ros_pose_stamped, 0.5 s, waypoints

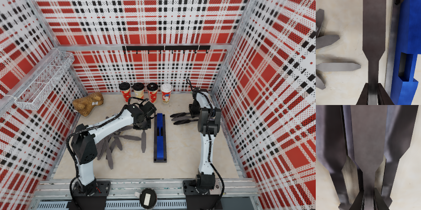R 465 -334 36, -3 2 -100, -99 -10 3, 14. L 316 21 140, 30 -3 -95, 2 -100 4, 14. Camera -131 -67 883, 64 0 -76, -1 -100 -1
right_pose: {position: {x: 0.4649, y: -0.3340, z: 0.0355}, orientation: {x: 0.741, y: -0.671, z: -0.019, w: 0.004}}
right_gripper: {position: 0.0136}
left_pose: {position: {x: 0.3163, y: 0.0212, z: 0.1399}, orientation: {x: 0.988, y: 0.012, z: 0.153, w: 0.018}}
left_gripper: {position: 0.0136}

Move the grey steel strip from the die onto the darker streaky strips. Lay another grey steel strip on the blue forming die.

right_pose: {position: {x: 0.4705, y: -0.3333, z: 0.0344}, orientation: {x: 0.740, y: -0.673, z: -0.014, w: -0.005}}
right_gripper: {position: 0.0000}
left_pose: {position: {x: 0.3071, y: -0.0542, z: 0.1227}, orientation: {x: 0.990, y: -0.008, z: 0.142, w: -0.003}}
left_gripper: {position: 0.0000}
